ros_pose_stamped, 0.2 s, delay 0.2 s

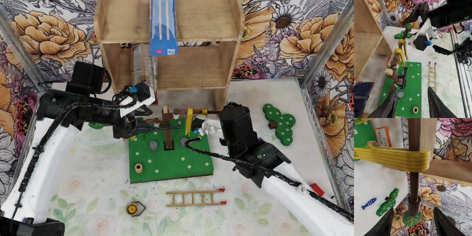R 408 -158 271, 87 -7 -48, 48 -3 87, 62. L 354 75 335, 14 -82 -56, -99 -17 0, 45. Camera -8 14 926, 53 -2 -85, -2 -100 1
right_pose: {position: {x: 0.4082, y: -0.1583, z: 0.2706}, orientation: {x: 0.631, y: 0.587, z: 0.341, w: 0.376}}
right_gripper: {position: 0.0619}
left_pose: {position: {x: 0.3541, y: 0.0746, z: 0.3348}, orientation: {x: 0.675, y: -0.569, z: 0.359, w: 0.304}}
left_gripper: {position: 0.0449}

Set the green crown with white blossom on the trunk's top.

right_pose: {position: {x: 0.4082, y: -0.1708, z: 0.2697}, orientation: {x: 0.639, y: 0.579, z: 0.323, w: 0.390}}
right_gripper: {position: 0.0621}
left_pose: {position: {x: 0.3541, y: 0.0746, z: 0.3348}, orientation: {x: 0.674, y: -0.570, z: 0.358, w: 0.304}}
left_gripper: {position: 0.0457}
